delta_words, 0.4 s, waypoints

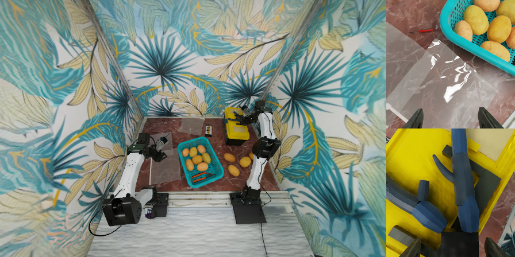R 440 709 641, -14 89 44, 89 -8 45, 65. L -194 718 347, 40 85 35, 74 -8 -67, 57. Camera 905, 1 78 62, 100 -2 0

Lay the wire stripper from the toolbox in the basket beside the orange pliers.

R right 0 close 1 L right 4 up 4 near 5 tipnear 1 cw 1 tipright 1 open 1
